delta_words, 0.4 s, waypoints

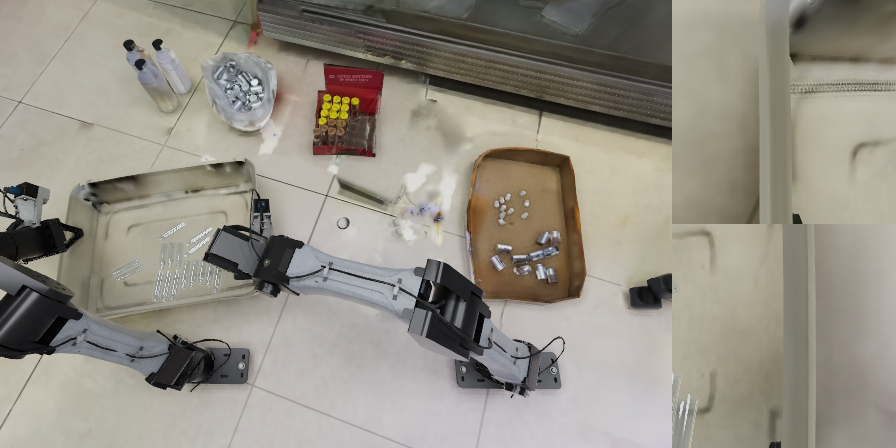R -187 761 220, -32 87 39, 95 29 12, 6. L -583 765 273, 22 85 48, 94 -32 12, 7. Camera 851, -3 94 35, 100 3 0

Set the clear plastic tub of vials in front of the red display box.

R right 3 up 30 away 10 tipaway 2 cw 1 close 6 L left 4 up 37 away 8 tipaway 1 ccw 1 tipleft 2 close 7
